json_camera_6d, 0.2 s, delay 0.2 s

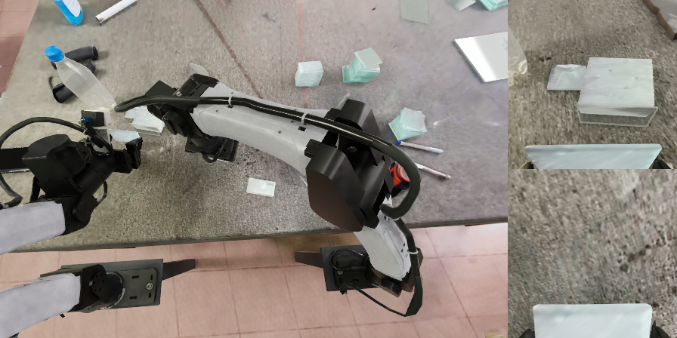R -97 -49 572, 2 16 99, 98 21 -5, 72. L -332 -74 560, 4 -63 78, 99 11 3, 72. Camera 574, 3 -35 -94
{"right": {"position": [-0.097, -0.049, 0.572], "rotation": [0.214, -0.965, 0.151, 0.977, 0.208, -0.054], "gripper": 0.072}, "left": {"position": [-0.332, -0.074, 0.560], "rotation": [0.102, -0.772, -0.627, 0.994, 0.107, 0.029], "gripper": 0.072}}

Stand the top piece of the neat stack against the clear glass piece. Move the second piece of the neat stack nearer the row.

{"right": {"position": [-0.104, -0.043, 0.599], "rotation": [0.166, -0.975, 0.146, 0.986, 0.161, -0.048], "gripper": 0.065}, "left": {"position": [-0.315, -0.082, 0.589], "rotation": [0.102, -0.710, -0.697, 0.984, 0.174, -0.033], "gripper": 0.066}}
